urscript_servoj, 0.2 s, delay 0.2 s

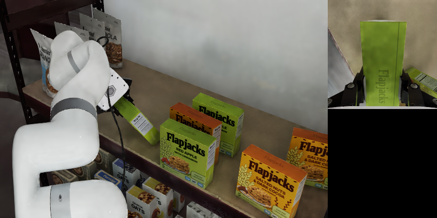R joints 49 5 -99 -29 81 -22, 452 326 125, 50 -16 -85, 81 -27 53, 40. Camera -213 -326 744, 66 50 -56, 60 -80 0
servoj([0.8481, 0.0884, -1.7331, -0.5057, 1.4178, -0.3844])
rq_move(141)

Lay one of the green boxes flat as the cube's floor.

servoj([0.8500, 0.1008, -1.7741, -0.5042, 1.4436, -0.3966])
rq_move(255)
